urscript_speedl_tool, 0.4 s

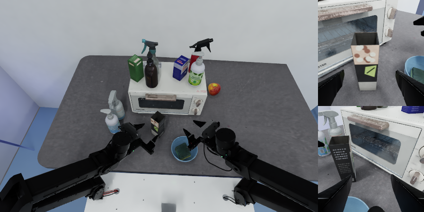R 141 694 367, -59 33 74, 78 -1 62, 61. L -38 716 357, 62 34 71, 75 1 -66, 79. Camera 845, 0 83 56, 100 -1 0

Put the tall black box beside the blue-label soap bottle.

speedl(in_tool([-0.002, 0.001, 0.000, -0.01, -0.01, 0.00]), a=5) # right
rq_move(84) # right
speedl(in_tool([-0.001, -0.002, 0.019, 0.00, 0.00, 0.00]), a=5) # left
rq_move(33) # left
